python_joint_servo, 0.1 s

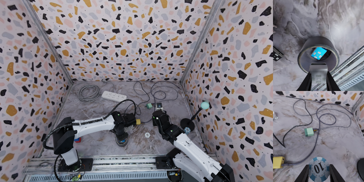R joints 32 48 33 -26 28 16, 263 -235 171, 81 -8 -58, 2 -99 15, 38. L joints -62 102 75 -64 1 -7, 146 25 84, -1 1 -100, -82 -57 1, 27. Camera -135 -52 887, 65 -4 -76, -3 -100 3
right.servo_j([0.565, 0.832, 0.578, -0.456, 0.486, 0.288])
right.gripper.move(0.038)
left.servo_j([-1.082, 1.777, 1.317, -1.123, 0.021, -0.120])
left.gripper.move(0.027)

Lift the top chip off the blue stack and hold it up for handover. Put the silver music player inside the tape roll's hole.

right.servo_j([0.565, 0.829, 0.601, -0.430, 0.399, 0.228])
right.gripper.move(0.034)
left.servo_j([-1.082, 1.777, 1.317, -1.123, 0.021, -0.121])
left.gripper.move(0.023)
